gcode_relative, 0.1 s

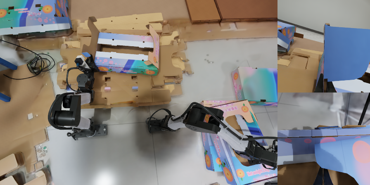R -204 -664 156, -7 -70 -71, -99 -4 14, 0. L 398 186 228, 99 -10 14, -14 -94 30, 3. Camera -151 -29 1017, 36 -6 -93, -8 -100 3

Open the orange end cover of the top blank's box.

T1 G91 G1 X0.1 Y-0.2 Z2.1 A0.1 B-1.2 C-0.1 S0.0
T2 G91 G1 X0.0 Y0.0 Z0.0 A0.0 B0.0 C0.0 S0.0
